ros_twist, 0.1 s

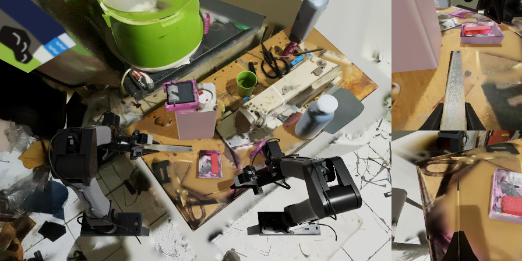R 125 -123 13, -22 84 -49, 97 25 0, 2. L 273 166 23, 1 -92 -40, -100 1 -6, 27. Camera -68 18 1051, 37 0 -93, 0 -100 0

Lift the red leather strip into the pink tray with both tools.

right_twist: {linear: {x: 0.000, y: 0.000, z: 0.000}, angular: {x: 0.00, y: 0.00, z: 0.00}}
right_gripper: {position: 0.000}
left_twist: {linear: {x: -0.002, y: -0.002, z: -0.010}, angular: {x: 0.00, y: 0.00, z: 0.00}}
left_gripper: {position: 0.001}
